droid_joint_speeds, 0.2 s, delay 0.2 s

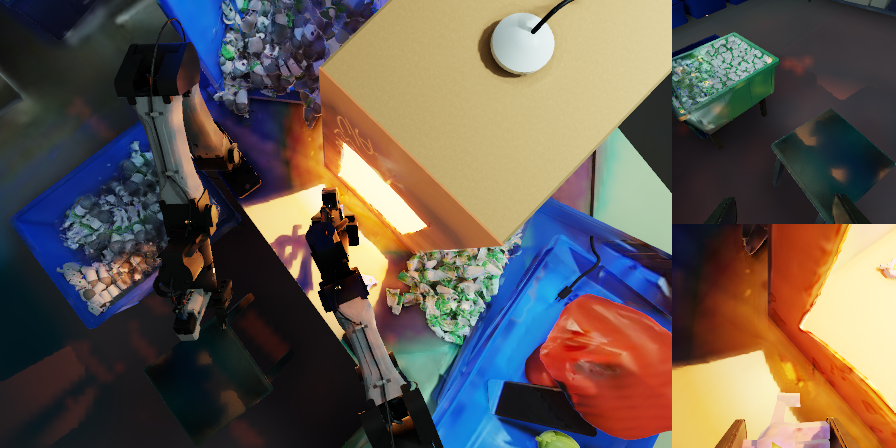R joints 77 82 39 -1 16 10, 133 40 98, 44 61 -67, 85 -53 7, 46. L joints -125 70 35 10 0 0, -219 -4 173, -51 -74 -44, -82 57 -1, 55. Camera 79 -42 974, 4 6 -100, 80 -60 0

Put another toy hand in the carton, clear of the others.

[-0.18, 0.15, 0.23, -0.05, 0.28, 0.20, 0.56, 0.00, 0.00, 0.00, 0.00, 0.00, 0.00, 0.40]
